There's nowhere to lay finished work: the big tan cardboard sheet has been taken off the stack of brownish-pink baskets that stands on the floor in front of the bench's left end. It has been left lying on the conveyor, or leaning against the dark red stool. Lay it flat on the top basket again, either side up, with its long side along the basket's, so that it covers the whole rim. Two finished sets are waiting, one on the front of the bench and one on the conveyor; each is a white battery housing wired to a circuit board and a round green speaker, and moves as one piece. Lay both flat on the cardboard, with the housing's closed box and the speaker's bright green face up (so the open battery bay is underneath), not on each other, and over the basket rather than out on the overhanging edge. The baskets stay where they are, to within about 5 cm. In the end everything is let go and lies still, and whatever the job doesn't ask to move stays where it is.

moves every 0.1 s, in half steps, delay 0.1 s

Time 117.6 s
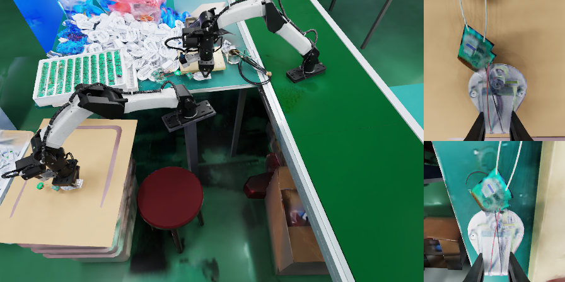C554 R495698487497600499492501600026 L370735367499600501496499600027

R508538498502502492519 L510536503500504496523
R507526500501502494500 L510530503
R502510501 L504514500
hold
R503458502500500504500 L502468501
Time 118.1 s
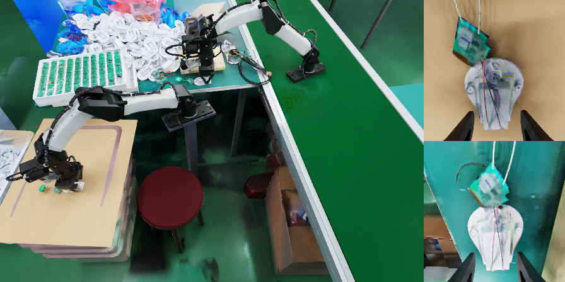C554 R496704486501600500493500600046 L371739367500600501498499600052

R510422503500500507500 L503438502
R517388503499500513500 L505408503501500498505
R526356504497500521500 L503378502501500498505
R521368503498500520500 L497380498
R515400502498500515500 L488392493496500507500
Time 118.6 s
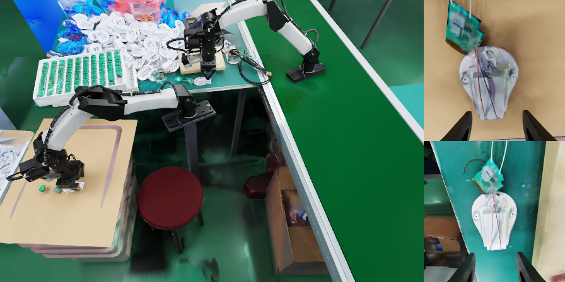C554 R498695486497600499493500600046 L373736368504600503498497600056

R509446501500500507500 L486412492496500507500
R512474500 L491430495
R512476500 L495440497
R513476501 L491440495
R511476502 L488444493496498507500
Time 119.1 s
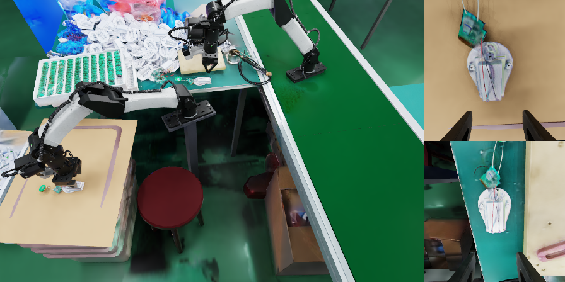C554 R498689486492600499493500600046 L373731368504600503498497600056

R506476501 L485452493496498507500
R503478502 L491472495
R502482501 L498494499
R500490500 L505512503
L507516504
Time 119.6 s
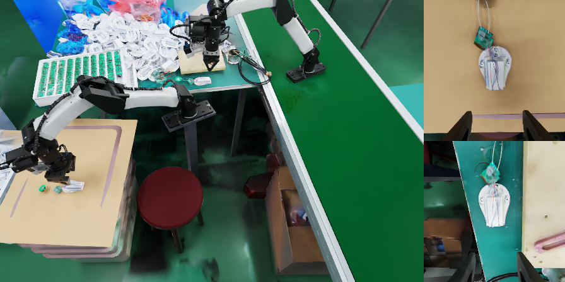C554 R499686487492600499493500600046 L370722367500600501498499600056

L503514502
R499504502 L503514502
R500504500 L503514502
R500504500 L503514502
R500504500 L503514502
R500504500 L503514502
R500504500 L503514502
R500504500 L503514502
L503512502
L503512502
L503512502
L503512502
L502510501
L502508501
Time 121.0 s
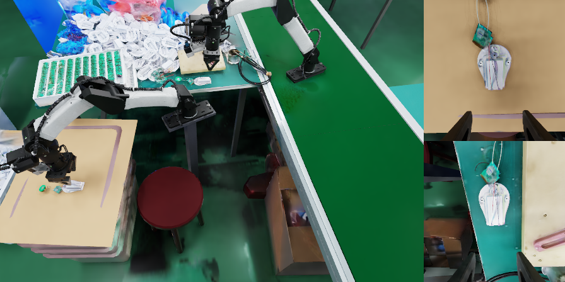C554 R499686487492600499493500600046 L371723367501600501498499600056

hold
hold
hold
R517460506498500511500 L496462530498500503500
R539420509498500520500 L495426560
R555380514496500530500 L497384582496500507500
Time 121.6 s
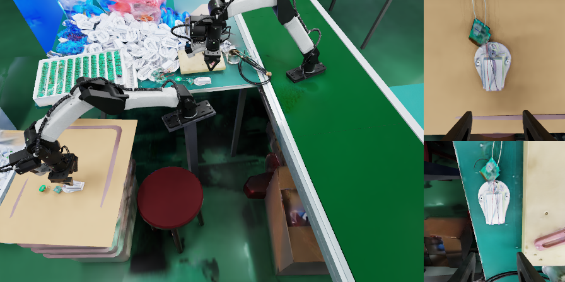C554 R502686487493600500493500600046 L373726369504600503496497600056

R524386510495500532500 L471368560492502516500
R522388511496500535500 L469344563489502522500
R538410514495500527500 L485350568493498519500
R569416521497500524500 L512358589496496514500
R567416524497502524500 L518370587497498512505
